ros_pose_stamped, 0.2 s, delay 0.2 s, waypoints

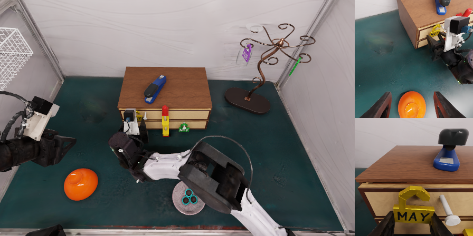R 411 133 105, 99 1 -12, 1 -100 1, 44. L 249 294 237, 69 -28 -67, -38 -92 0, 56. Camera -20 -4 688, 61 -3 -79, 0 -100 3
right_pose: {position: {x: 0.4113, y: 0.1332, z: 0.1046}, orientation: {x: -0.750, y: -0.007, z: -0.662, w: 0.003}}
right_gripper: {position: 0.0445}
left_pose: {position: {x: 0.2486, y: 0.2939, z: 0.2371}, orientation: {x: 0.896, y: -0.176, z: 0.399, w: 0.080}}
left_gripper: {position: 0.0561}

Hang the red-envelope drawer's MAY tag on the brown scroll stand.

right_pose: {position: {x: 0.4085, y: 0.1370, z: 0.1007}, orientation: {x: -0.748, y: -0.008, z: -0.664, w: 0.008}}
right_gripper: {position: 0.0394}
left_pose: {position: {x: 0.2490, y: 0.2937, z: 0.2375}, orientation: {x: 0.898, y: -0.174, z: 0.397, w: 0.079}}
left_gripper: {position: 0.0563}
